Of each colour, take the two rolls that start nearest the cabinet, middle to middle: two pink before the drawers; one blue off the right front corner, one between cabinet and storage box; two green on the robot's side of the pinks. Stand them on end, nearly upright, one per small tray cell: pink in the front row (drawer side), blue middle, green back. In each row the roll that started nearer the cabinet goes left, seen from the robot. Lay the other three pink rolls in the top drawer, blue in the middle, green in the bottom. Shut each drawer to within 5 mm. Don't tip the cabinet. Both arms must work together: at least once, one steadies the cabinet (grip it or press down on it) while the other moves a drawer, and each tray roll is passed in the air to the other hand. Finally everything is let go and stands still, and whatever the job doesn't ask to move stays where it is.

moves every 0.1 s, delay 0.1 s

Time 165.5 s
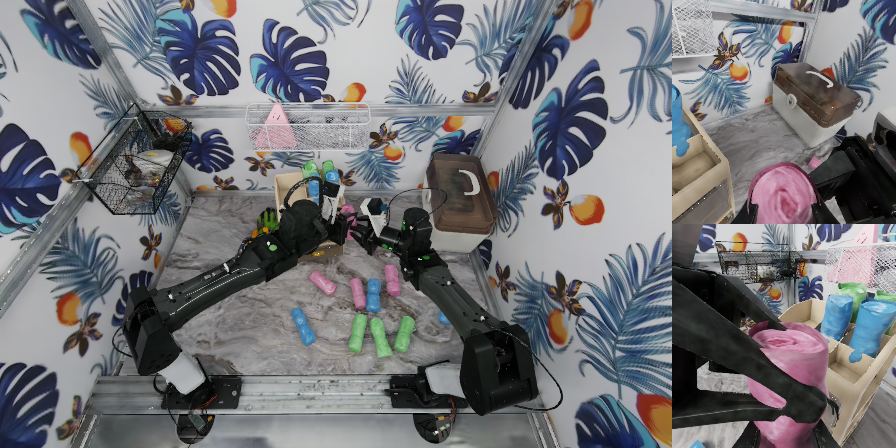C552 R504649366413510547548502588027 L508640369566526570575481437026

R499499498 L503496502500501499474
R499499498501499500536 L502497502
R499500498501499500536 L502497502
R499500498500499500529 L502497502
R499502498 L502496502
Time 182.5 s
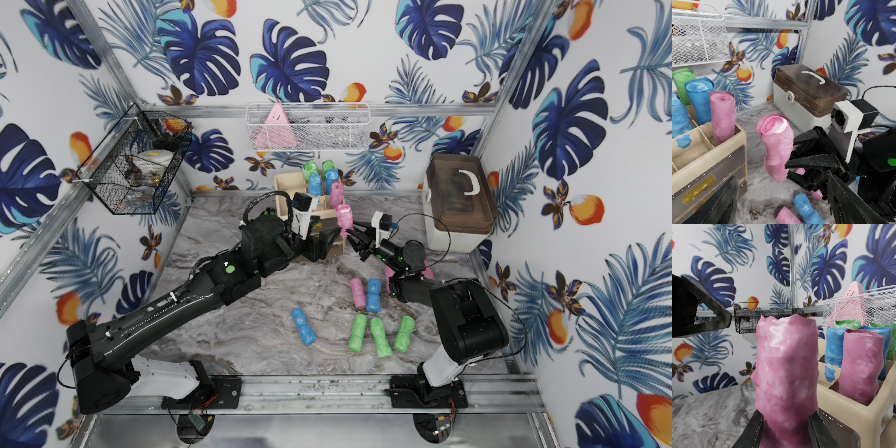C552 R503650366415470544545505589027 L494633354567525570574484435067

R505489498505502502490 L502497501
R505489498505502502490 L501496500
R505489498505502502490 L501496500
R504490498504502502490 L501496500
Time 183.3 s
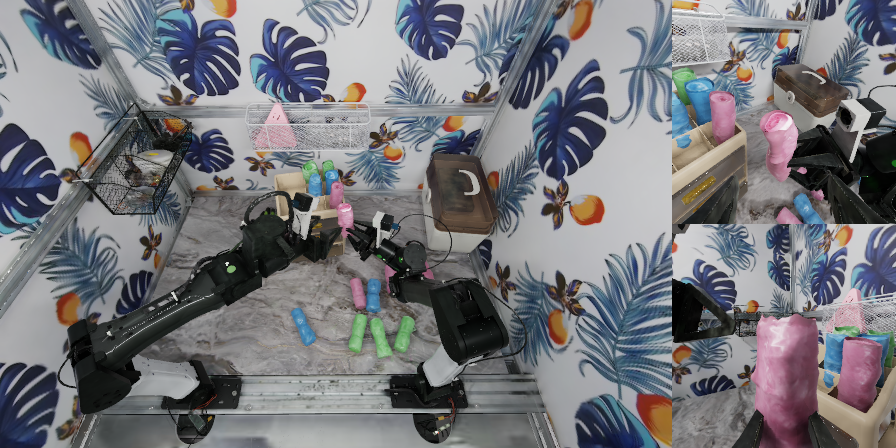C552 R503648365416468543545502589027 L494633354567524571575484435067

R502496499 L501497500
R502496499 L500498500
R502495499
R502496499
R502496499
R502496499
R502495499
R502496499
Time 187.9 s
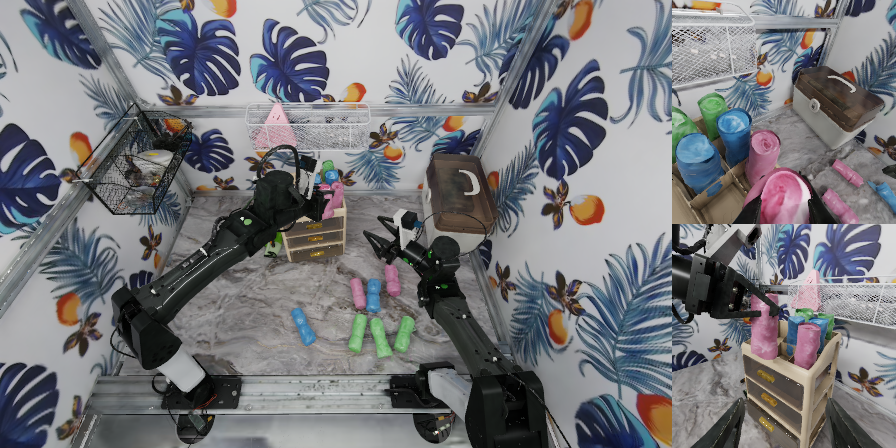C552 R522643360425494566566499575061 L491631383561531573579487440024

R503519501491501494500 L491504519505501508490
R503517502492501495500 L493505516505501507490
R503512501495500496500 L494502514505501505490
R502507500497500497500 L495498510504501503490
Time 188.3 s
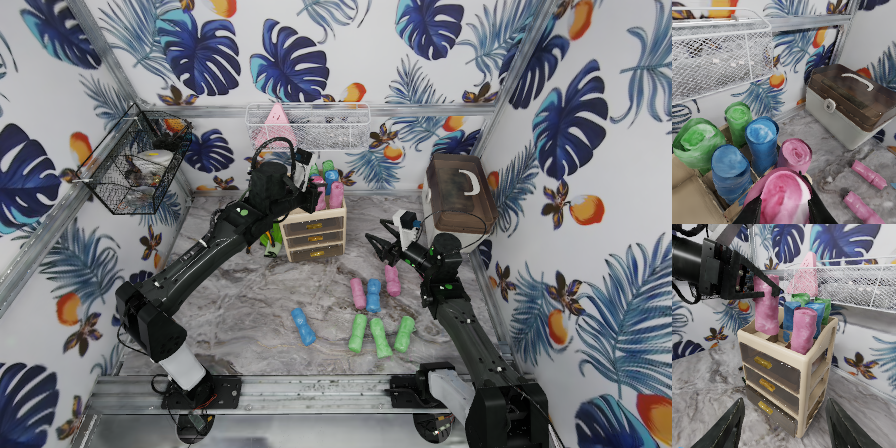C552 R523646360426502567567501574061 L488633389558532575580494440024

R500506499498499498500 L497496509505501502490
R499504499 L498496508505501502490
R499504500 L499497509505501502490
R499503500 L499497510506501501490
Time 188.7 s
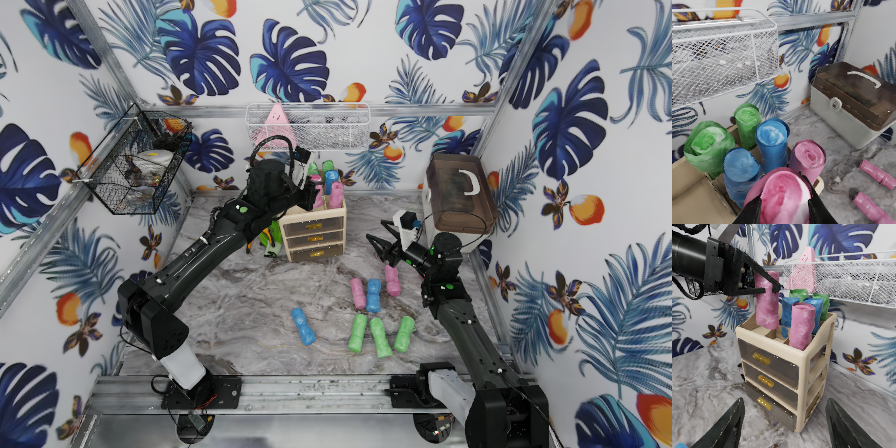C552 R523647360426503567568502574061 L487633391558532575580496440024

R499503500 L499495511507500501490
R499503500 L499495509506500501490
R499503500 L500495506505500501490
R499503500 L500496504504501500490
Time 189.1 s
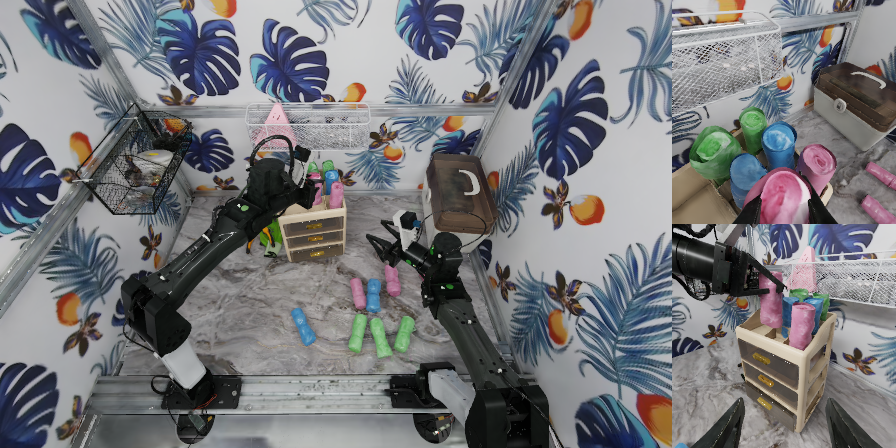C552 R523647360426503567568502574061 L486633393557531576580498440024

R499503500 L500494503504500500490
R499503500 L500494503504500500490
R499503500 L500494503504500500490
R499503500 L500494503504500500490
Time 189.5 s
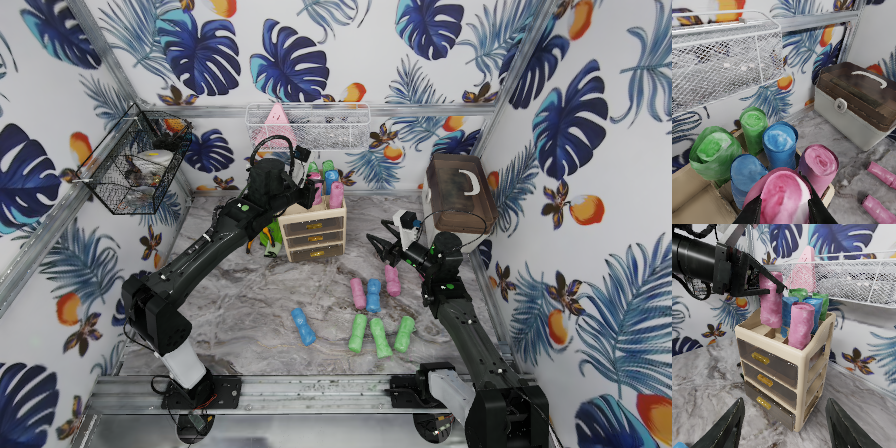C552 R523647360426504568568501574061 L486633393558531576580498440024

R498503500 L500494502504500500490
R499503500 L500495502504500500490
L500495502504500500490
L500495502504500500490
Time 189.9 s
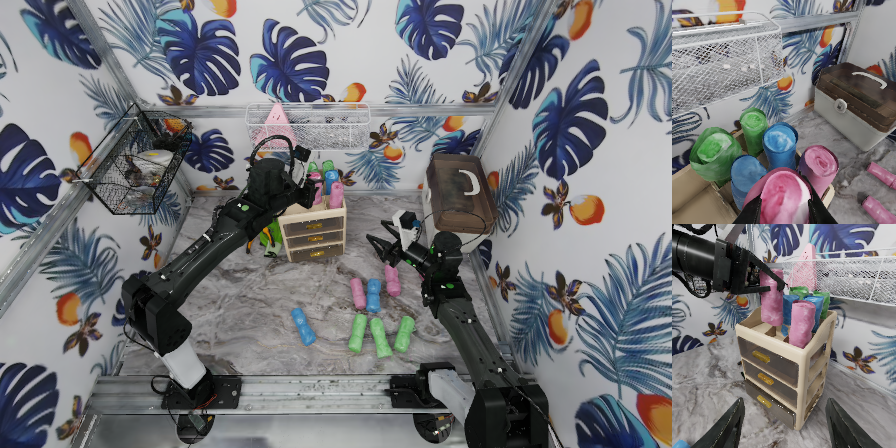C552 R523647360426504567567501574061 L486633393558530576580498440024

L500496502503500500490
L500496502503500501490
L500497502503500501490
L500496502503500501490
L500497502503500500490
L500497502503500500490
L500497502503500500490
L500497502503500500490
L500497502503500501490
L500498502
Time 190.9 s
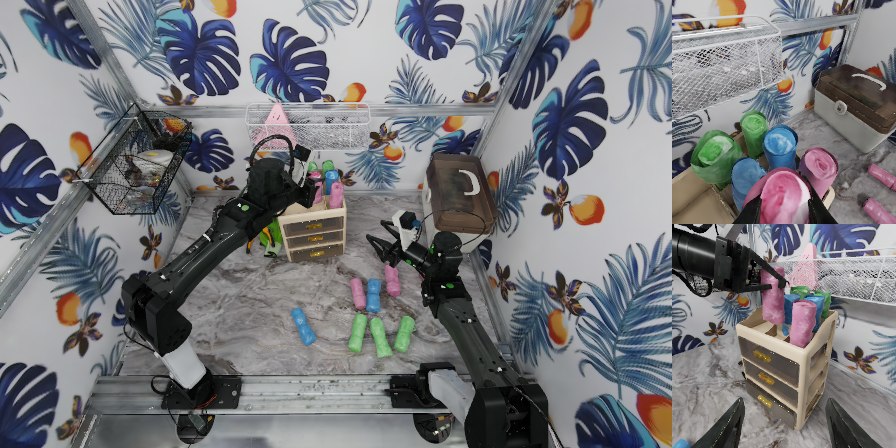C552 R523647360426504567567501574061 L487632394558529576580499440024

hold
hold
L500502502
L501504503
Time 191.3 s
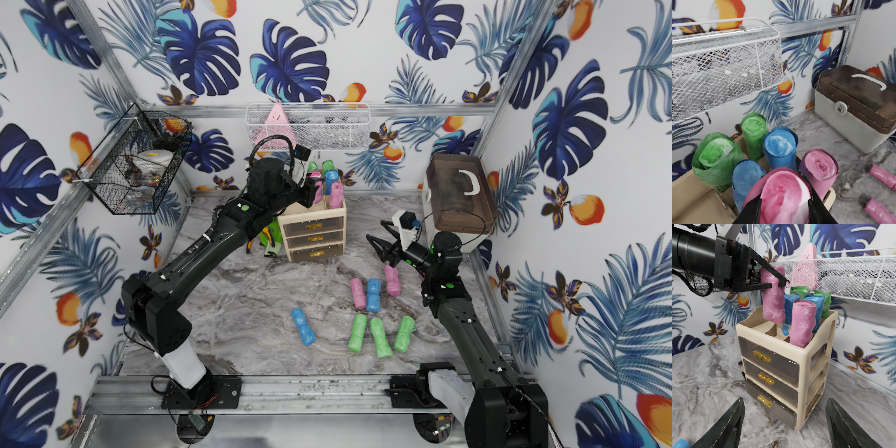C552 R523647360426504567567501574061 L487632394558529576580500440024

L502509505
L503514506
L503521505
L502526504498500502490
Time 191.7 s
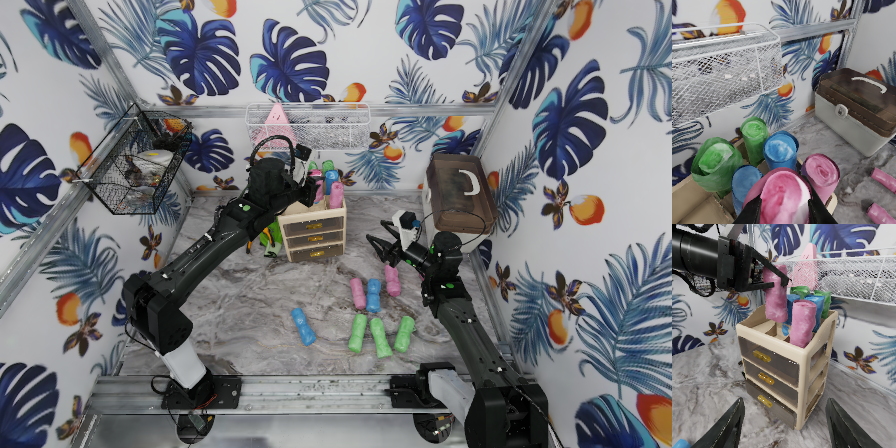C552 R523647360426504567567501574061 L487633395558527577580500440024

L501528503497500502490
L501526503498500502490
L500524502
L500522502498500501490
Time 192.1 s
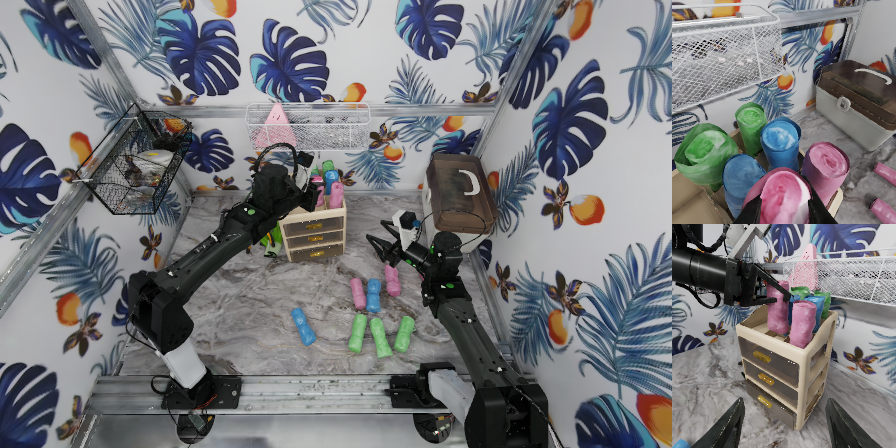C552 R523647360426504567567501574061 L488639395558529576580500440024

L500519501
L500516501
L500513501
L500513500
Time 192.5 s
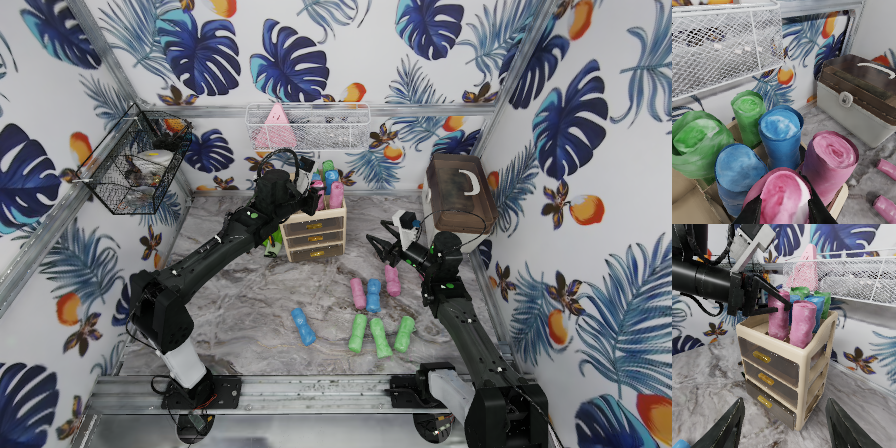C552 R523647360426504567567501574061 L488643396558530576580500440024

L500514500
L500517500498500501490
L500515500
L500510500
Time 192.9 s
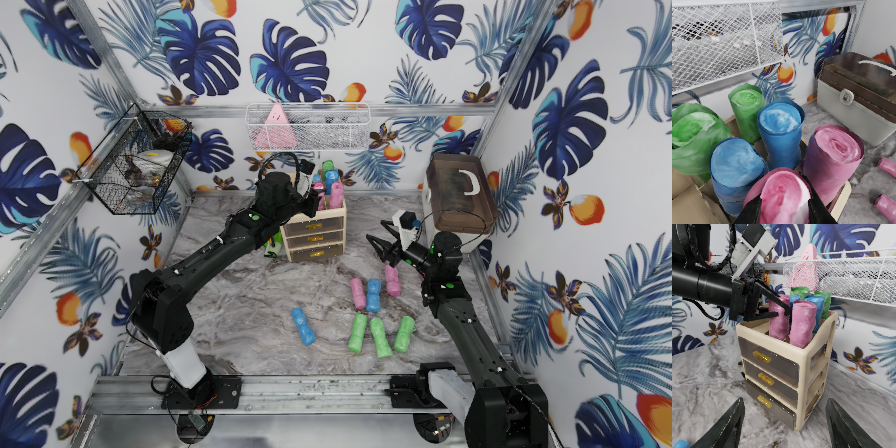C552 R523647360426504567567501574061 L488645396558530576580500440024

L500509500
L499509499
L499510500
L499510499
L499510499
L499510499
L499510499
L499510499
L499508499
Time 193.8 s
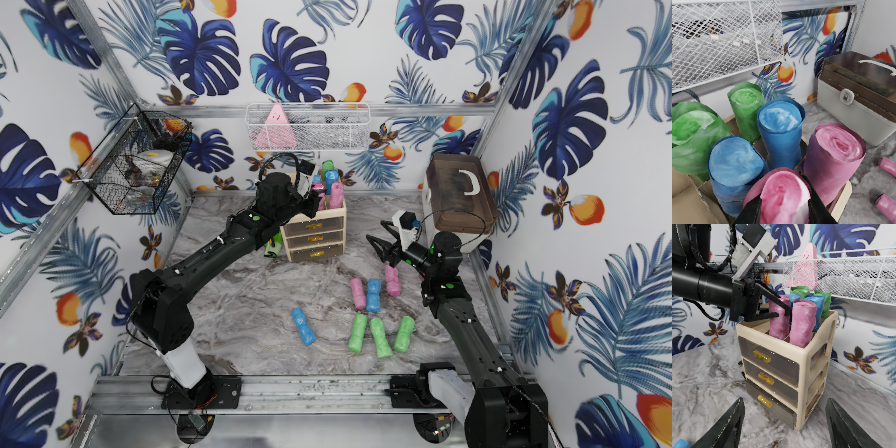C552 R523648360426504567567501574061 L488646396558531576580500440024

L500505500
L500505500
L500505500
L500505500
L500505500
L500505500
L500505500
L500504500
L499503500
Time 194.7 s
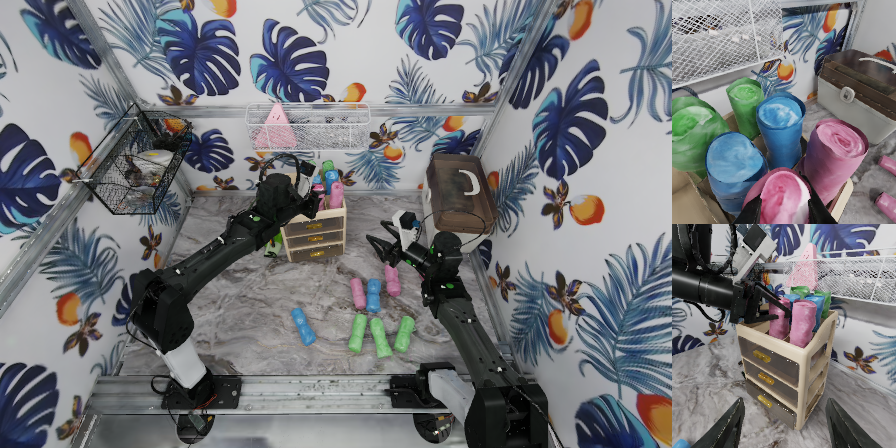C552 R523648360426504567567501574061 L488646396558531576580500440024

L499503500
L500503500
L500503499
L500503500
L500503500
L500503500499500501519
L500503500499500501519
L500503500499500501517
L499503499
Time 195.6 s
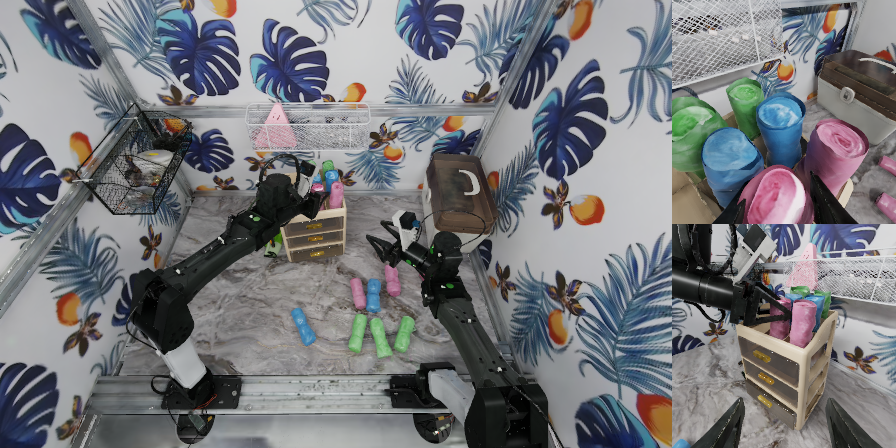C552 R523648360426504567567501574061 L488646396558531576580500440042

L500503499
L499503500
L499503500
L499503500
R496503501499502499507 L499503499
R493506502499503499507 L499503499
R484514504497507498500 L497500496
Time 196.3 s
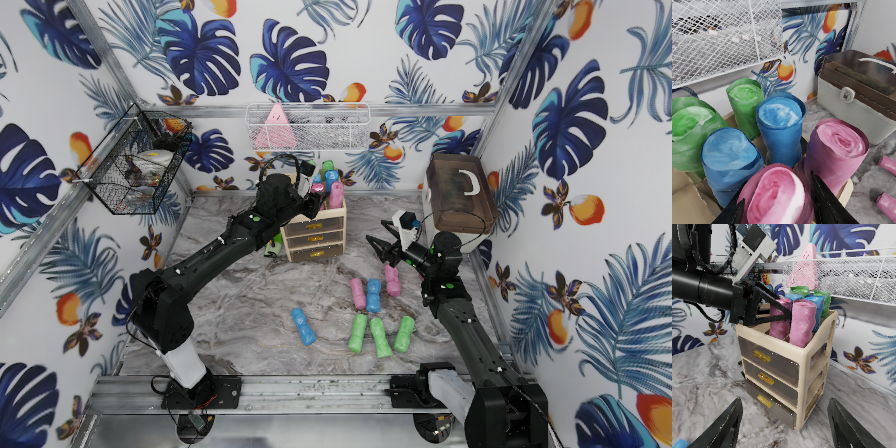C552 R522648360426504567567501574067 L488646396558531576580500440042

R477520506496511497500 L494498492
R472522508495515496500 L487491483499499501500
R474523512495519495500 L479483474498498501500
R475522515495523495500 L472475470497493500500
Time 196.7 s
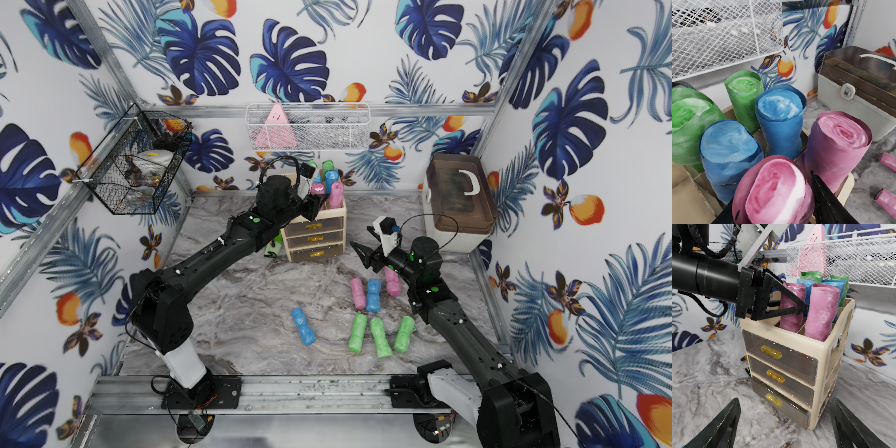C552 R510655359430511570571503571067 L486649394557534575580499440042

R477521516495526495500 L468469470497487500500
R478517516496528496500 L463477477494480501500
R480510517497530498500 L460491484490475502500
R480501520499531499500 L458500494488473503500
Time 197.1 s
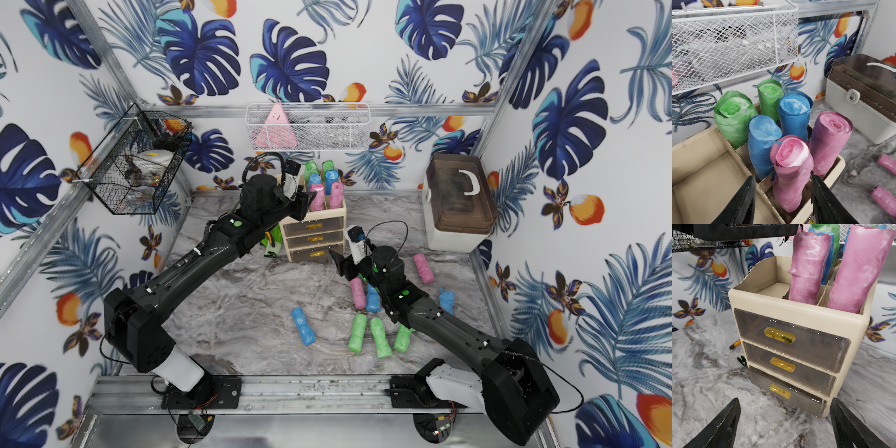C552 R497668360444525579582500558067 L477640388546534582587498451042

R479494521501532501500 L454498502488471503500
R479492521501532502500 L452494511490470502500
R481492519501531502500 L455496517490471502500
R492490515501525503500 L465506514490477503500
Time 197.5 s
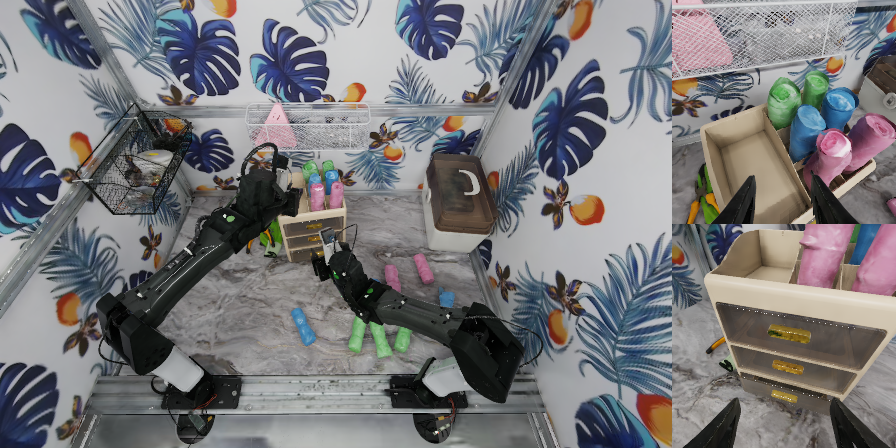C552 R485671364465528589593498537067 L467636391525541588597496474042

R500491512501520502500 L469513513489478504500
R504492508501516502500 L473512510489480504500
R500493507501512502500 L475506510491480503500
R498494503501508501500 L475505508492481503500
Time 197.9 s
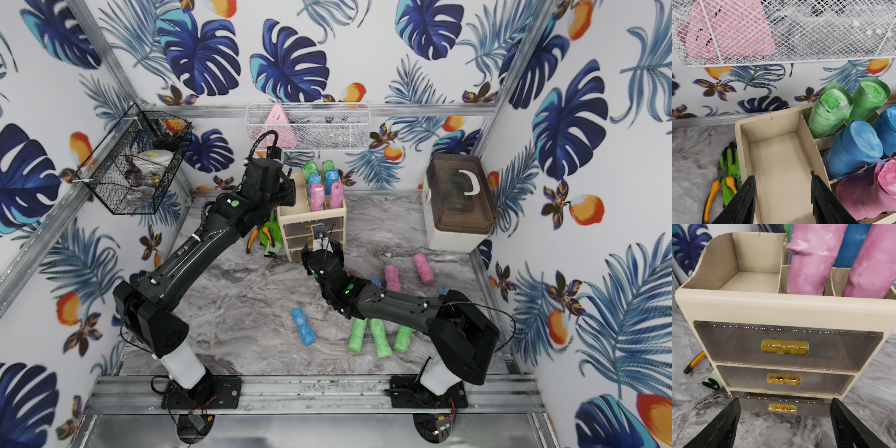C552 R484670367479528594597498522067 L461639397508549587600497492042

R500494502501505501500 L477506505493483503500
R500492502501504501500 L480506503493485503500
R499491502501503502500 L481506501494486503500
R498491501501503502500 L483505501495487503500
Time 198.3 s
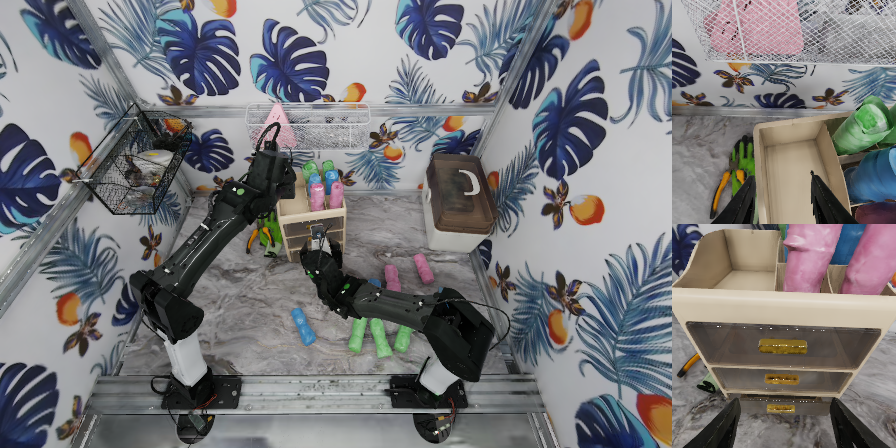C552 R485671367482528594598498520067 L458640401497553585600497505042

R498492501 L484504498496490503500
R498492501 L485503499496490503500
R498492501 L485503500495490503500
R497492501 L487501500496491503500
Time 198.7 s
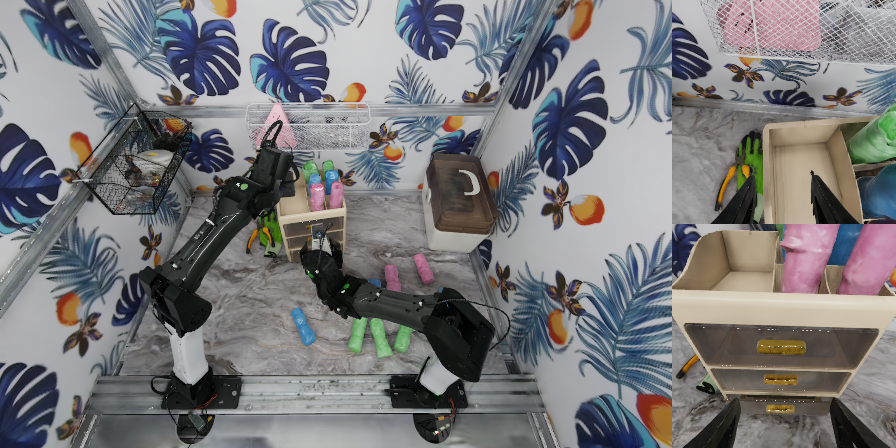C552 R485671367482528594598498519067 L456641403491555583599498512042

R497492501 L488503496496493503500
R497492501 L489505493497494504500
R497492501 L490502493498495503500
R497492501 L491501494498496503500
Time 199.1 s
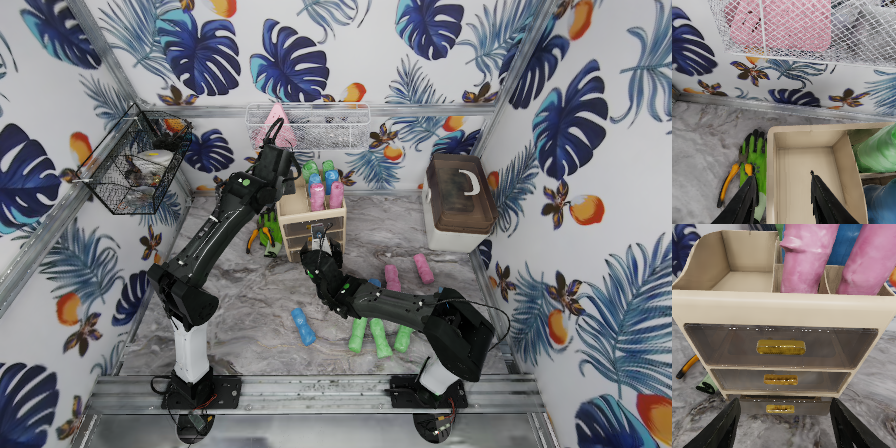C552 R485670367483528594598498519067 L455641403488556582599499515042

R498494501 L492501494498496503500
R500497501 L492501494498496503500
L493500495499496502500
L493499495499497502500
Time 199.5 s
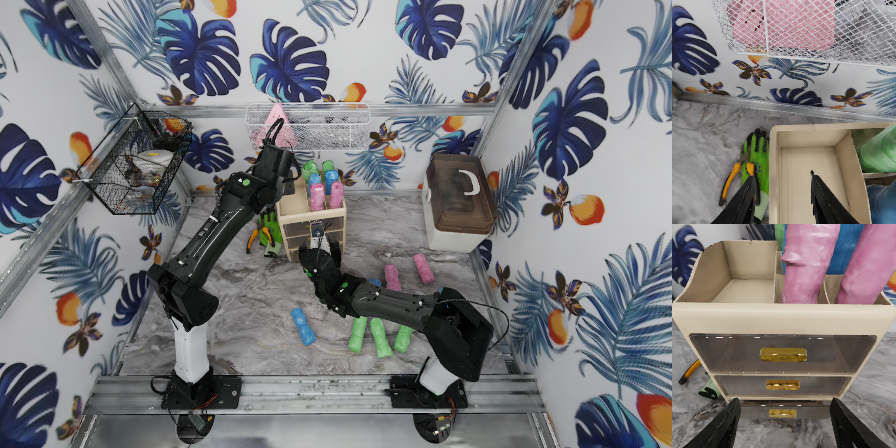C552 R484669368483527595598499518067 L455642403487557581599500516042

L493499495499497502500
L493499495499497502500
L493499495499497502500
L493499495499497502500
L493499495499497502500
L494499496499497502500
L496498496
L498497497
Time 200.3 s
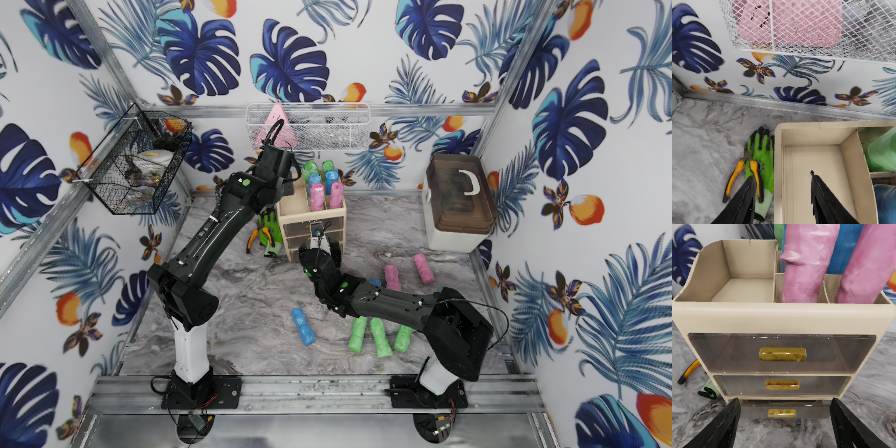C552 R484669368484527595598499517067 L453642402485558580598501518042

L499498498
L500498499
L500498499
L500498499
L500498499
L500498499
L500498499
L500498499
L500498499
L499503504
L498509508
L496519515
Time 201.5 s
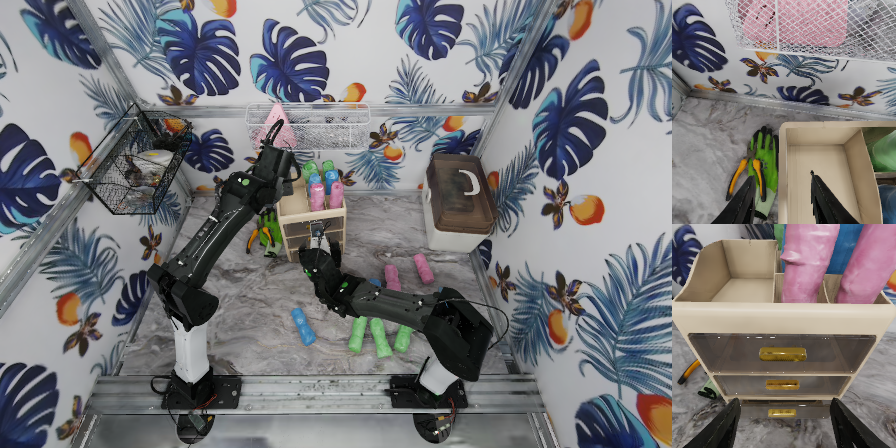C552 R484669368484527595598499517067 L453642402484557580598502519042

L494529521
R499500505 L495530520
R497500510 L500525517502502499500
R496499518 L505517513503503498500
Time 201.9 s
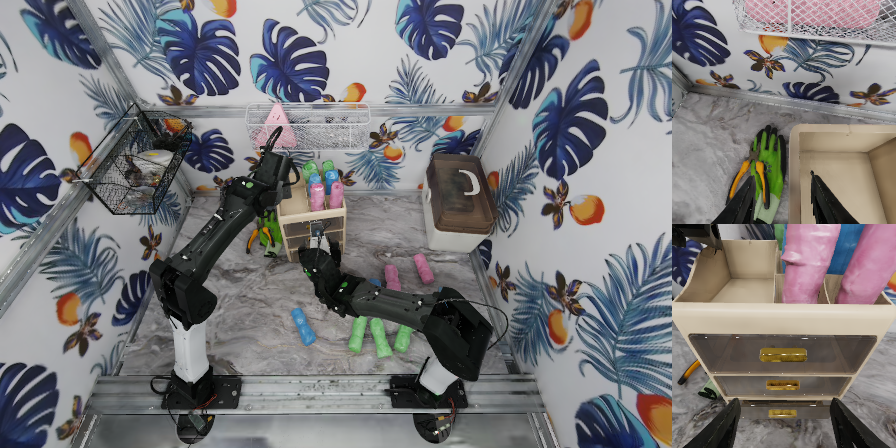C552 R483669368484527595599499517067 L449652407480559578598504522042

R495500521 L506509509503504498500
R495500521 L505503507503503498500
R495500514 L503500506502503498500
R494499511500497499500 L502500504501503499460
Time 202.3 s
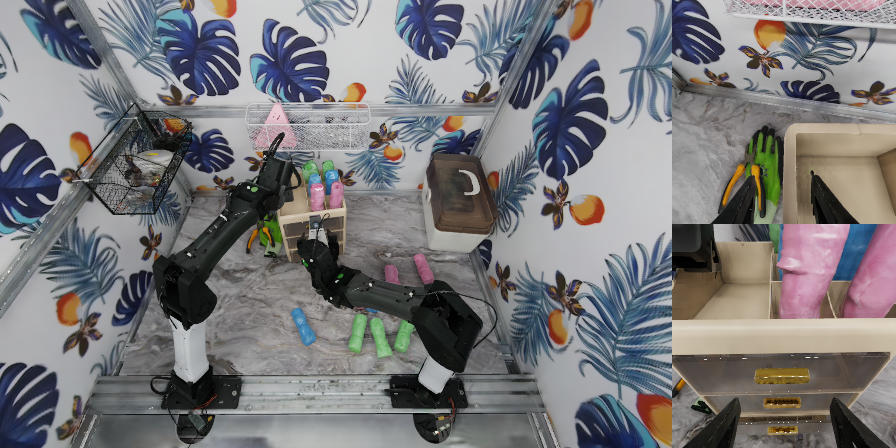C552 R483669375486527595599500515067 L450655409481558579598503521042

R495498510500497499500 L502501503501503499460
R495499510 L503501502501503499480
R496501509 L501501501501502500493
R496502507500497498500 L501501501500502500492
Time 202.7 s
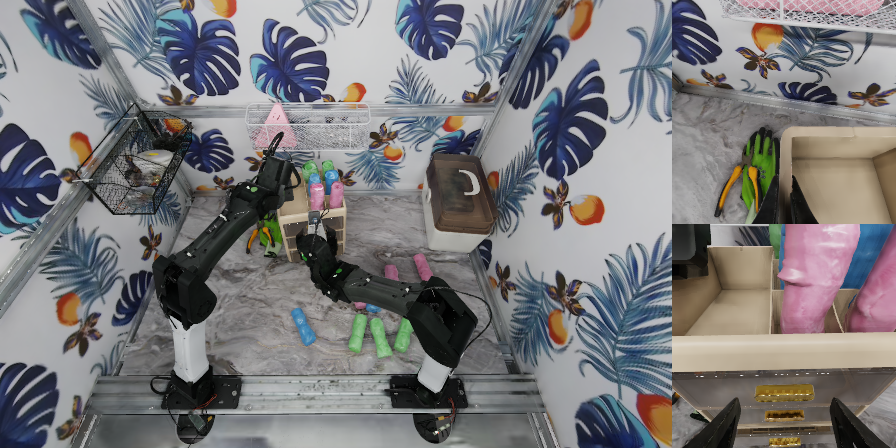C552 R482668378485527595599500515067 L450655409483558580598502520008

R496502507500497499500 L501501501500502500492
R496501508 L501501501
R497500507 L501501501
R497499504
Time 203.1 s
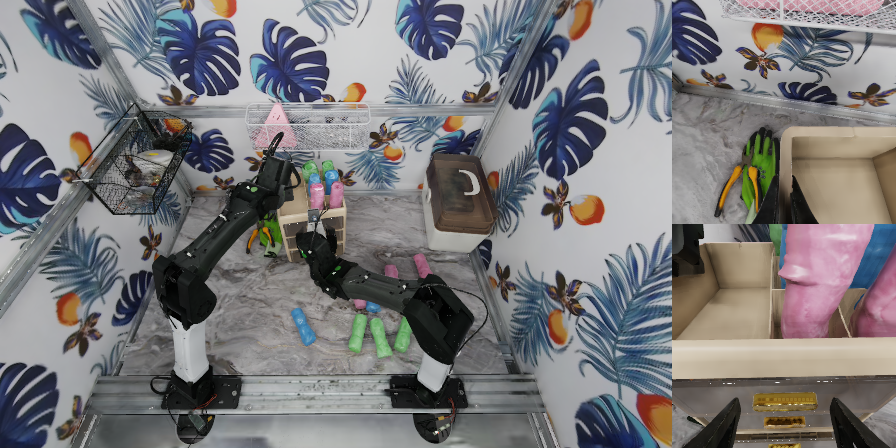C552 R481669380485528595599500515067 L450655409483558580598502520008

R497499502
R497499501
R497499501
R498499501
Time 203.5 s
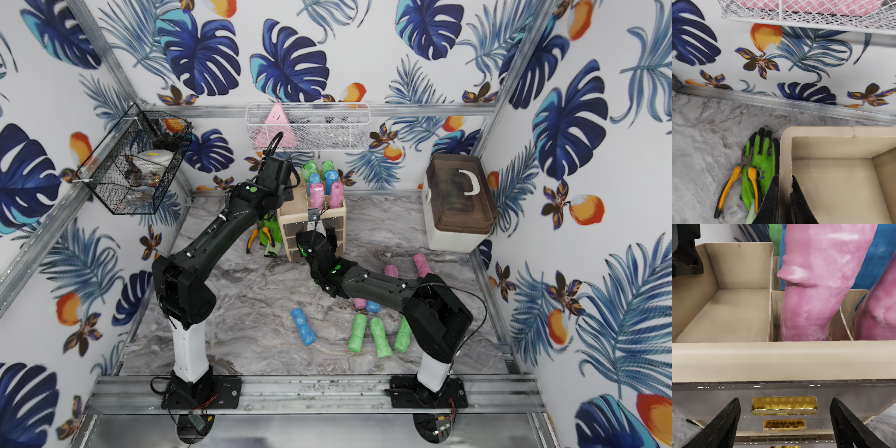C552 R481669380485528595599500516067 L450655409484558580598501519008

R498499501
R497499501
R498499501
R498499501
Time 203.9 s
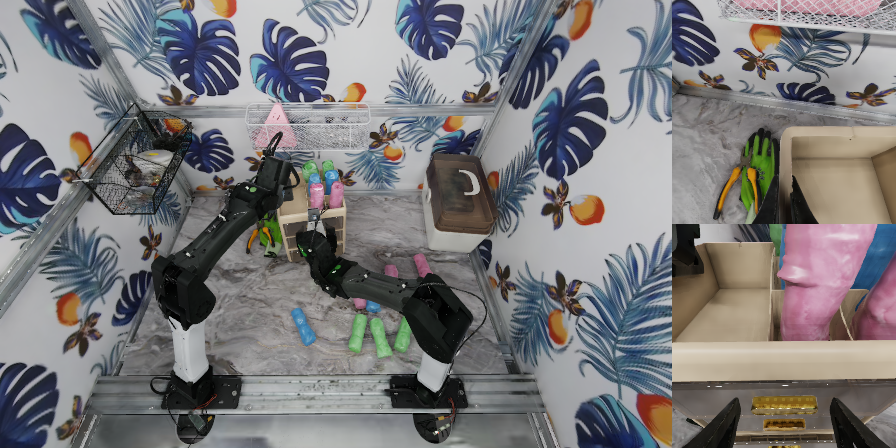C552 R481669380485528595599500516067 L450655409484558580598501519008

R498499501
R498499501
R498499501
R498499501
R498498501
hold
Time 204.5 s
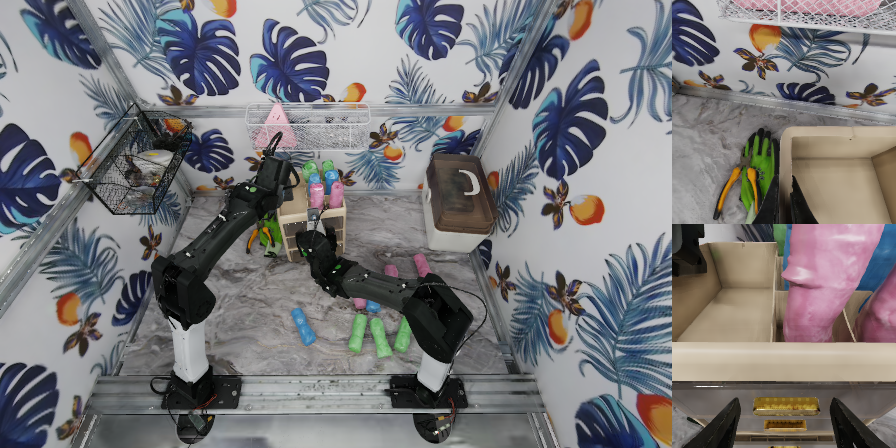C552 R481669380483528595598499517067 L450655409484558580598501519008

hold
hold
R500499500500500500460
R500499500500500500460
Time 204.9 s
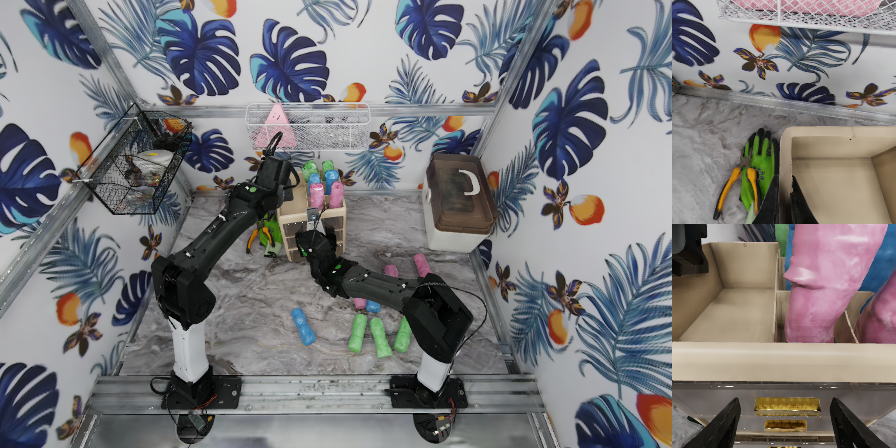C552 R481669380483528595598499518049 L450655409484558580598501519008

R500499500500500500460
R499499500500500500460
R499499500500500500460
R499499500500500500460
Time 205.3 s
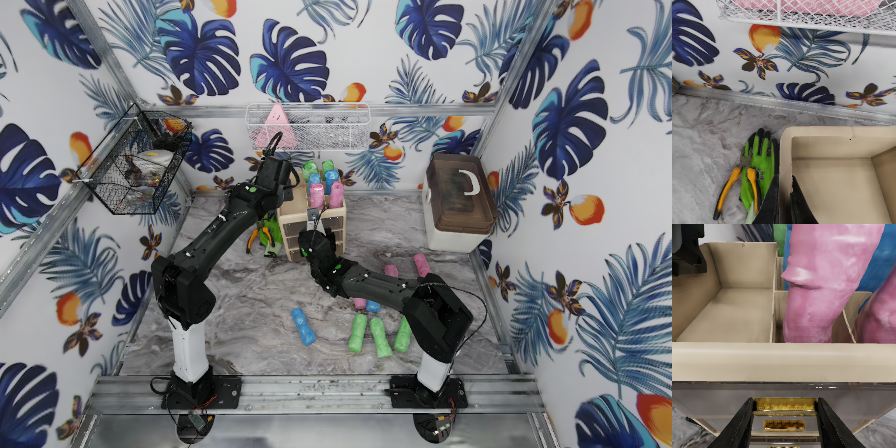C552 R481669381484528595599499517047 L450655409484558580598501519008

R500499494
R500499489 L499501500
R504499475 L499502500
R508499462
R508499463
R509499460
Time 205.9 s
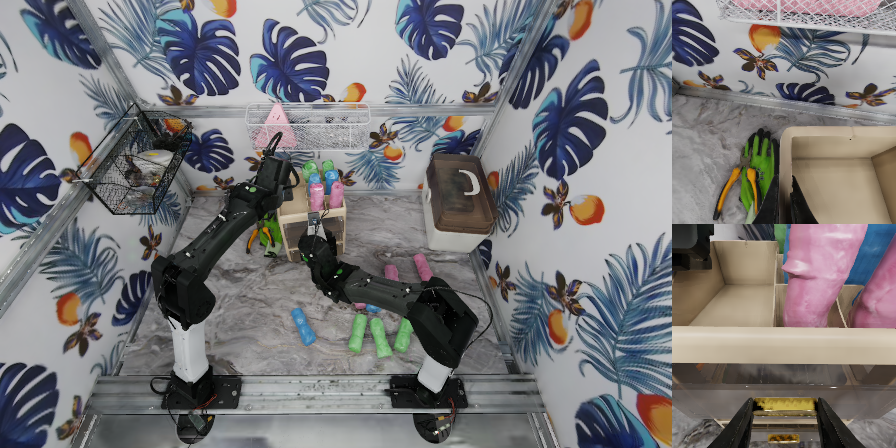C552 R482669374484528595599499517047 L450655409484557580598501519008

R509499458
R509499460
R509498458
R509498456
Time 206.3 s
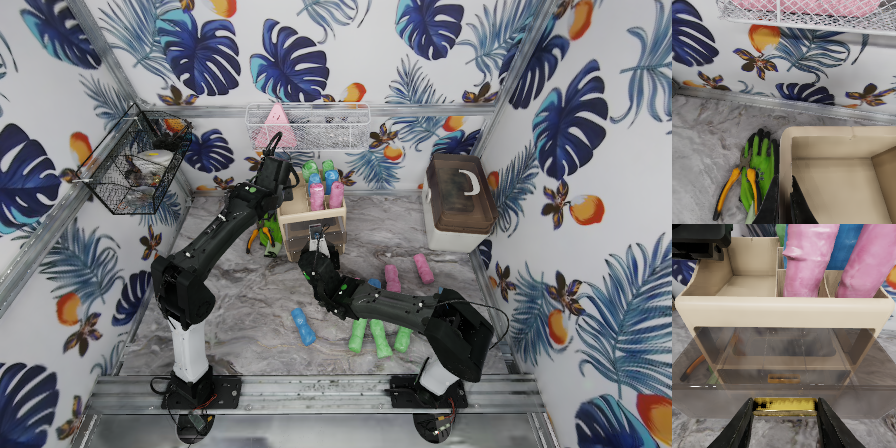C552 R484669364484527595599499517047 L451655409485557580598501518008

R509498456
R509498461 L499502500
R507497473 L499502500
R506497481 L498502500
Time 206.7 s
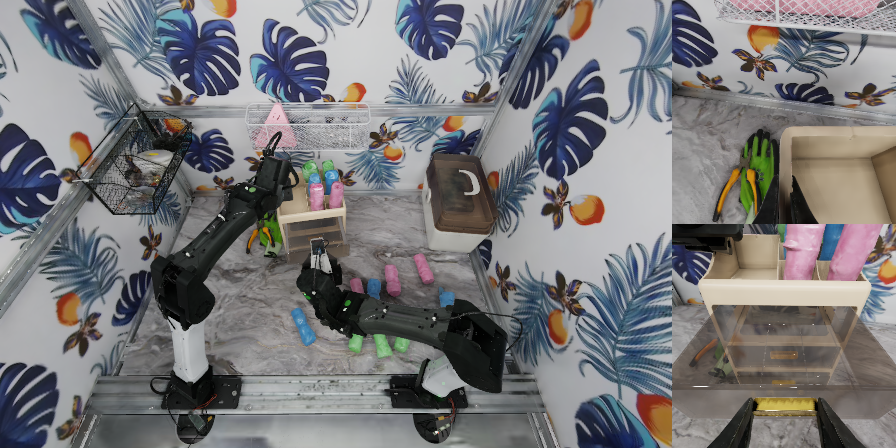C552 R485669353485528595599499516047 L450655410485557581598501518008

R505497487 L498502500
R505497490 L498501499
R505497491501499500518 L498501499
R505497491501499500518 L498502499
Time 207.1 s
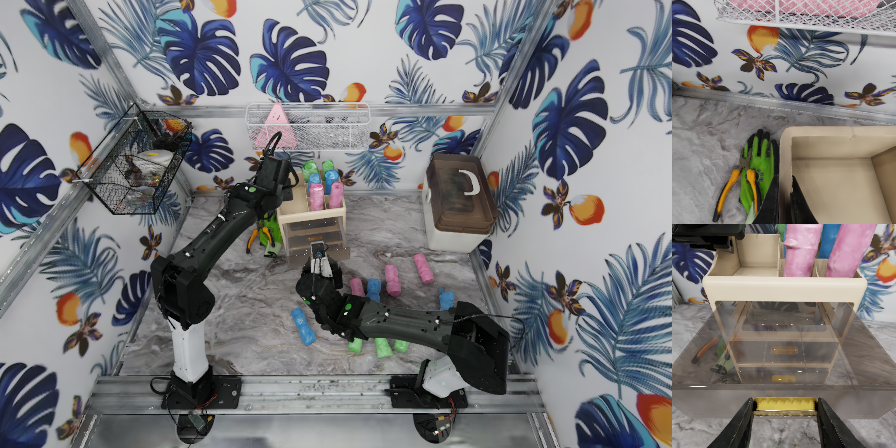C552 R486669352485528595599499516047 L450655410485557581598501518008

R504497491501499500516 L498502499
R506498493 L498501500
R506500495 L498502499
R507501495 L498502499
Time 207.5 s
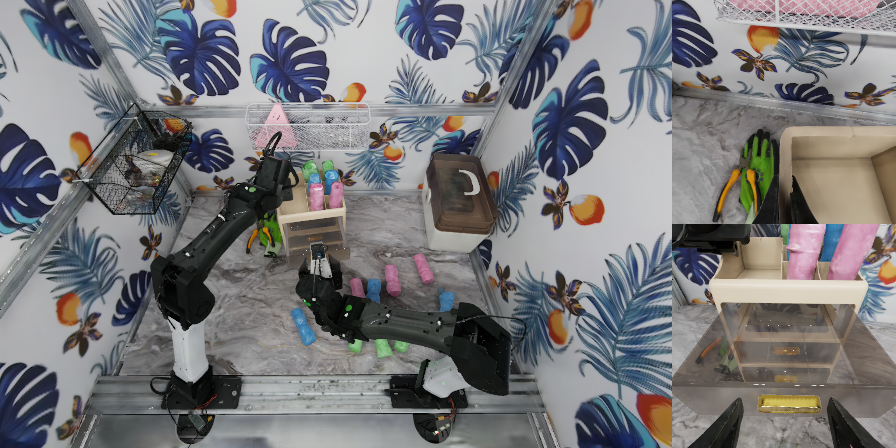C552 R485668351483527595598499517063 L450655410485557581598501518008

R509500490 L498502499
R511500484499501499500 L498502499
R525503481495501499493 L498502499
R539508480491502498493 L498502500
R542511484491502497500 L498502500
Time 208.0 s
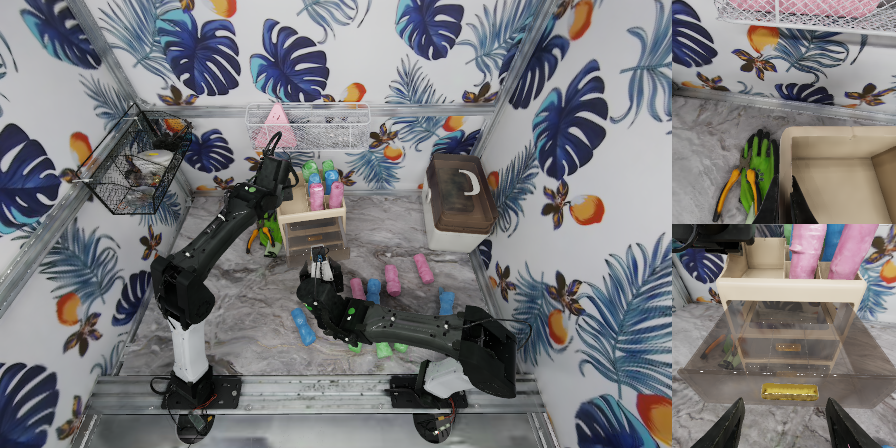C552 R488667347482529594598500519058 L450655410485557581598501518008

R543518490488501496500 L498501500
R546526497486501495500 L498502500
R550530499484501494500 L498501499
R538526496486499495500 L498501499
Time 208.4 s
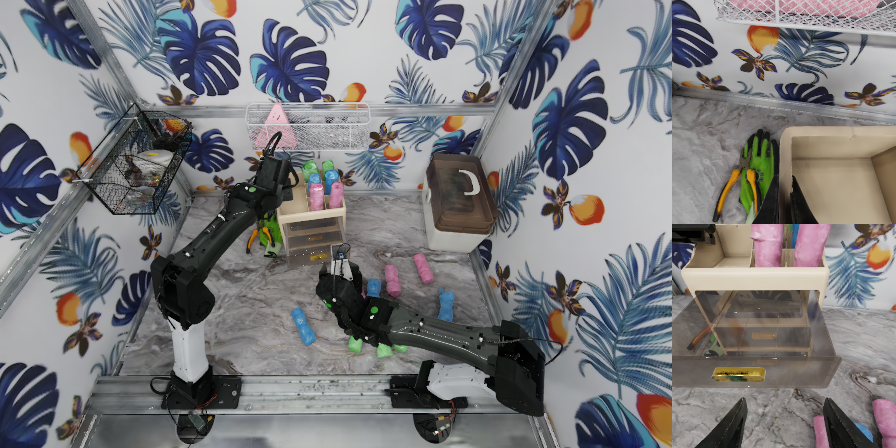C552 R502669348485538591599501516057 L450655410485557581598501518008

R535525495486498496500 L498501500
R537527496485498495500 L498501500
R544529498483498495500 L498501500
R535525496486497495500 L498501499
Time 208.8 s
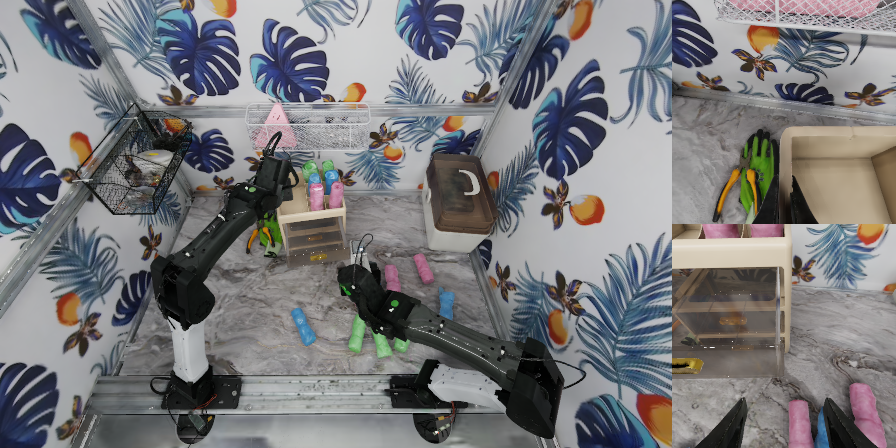C552 R514672350487549587599502514057 L450655410485557581598501518008

R532526494486495495500 L498502499
R533528494484495494500 L498501499
R540529497483495494500 L498501500
R530524495486495496500 L498501500
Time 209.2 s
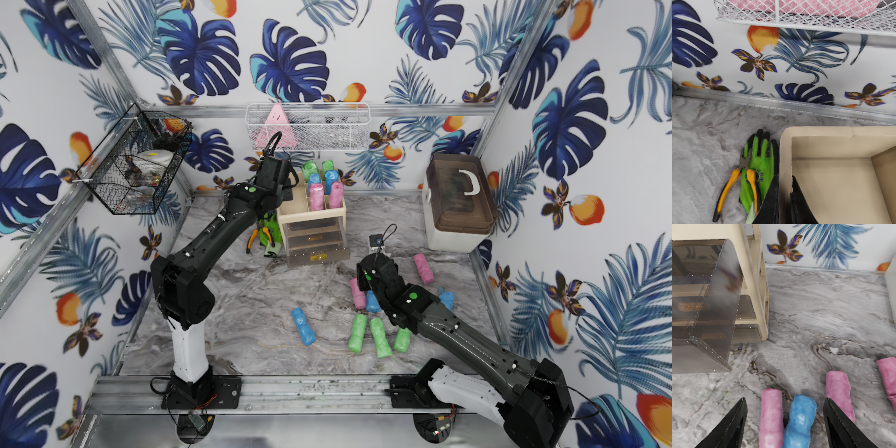C552 R526677353490559580599501512057 L450655410485557581598501518008

R527522494486494497500 L498501500
R527521494485493497500 L498501500
R535522498484495497500 L498501500
R525516497487495497500 L498501500
